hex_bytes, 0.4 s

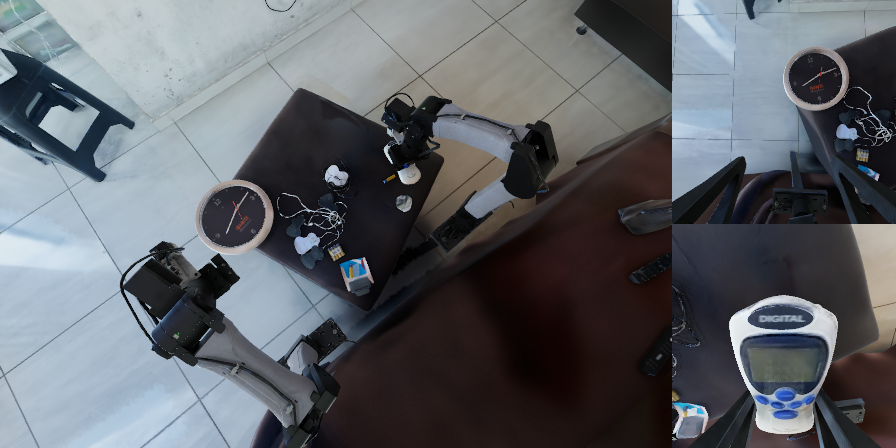R 209 863 416, 0 100 -1, 91 1 42, 55. L -286 666 48, -29 90 34, 76 1 64, 92. Camera 963, 0 97 25, 100 0 0

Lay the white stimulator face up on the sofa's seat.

8A1D7E82B7DA81AACC83E800800800800800800000
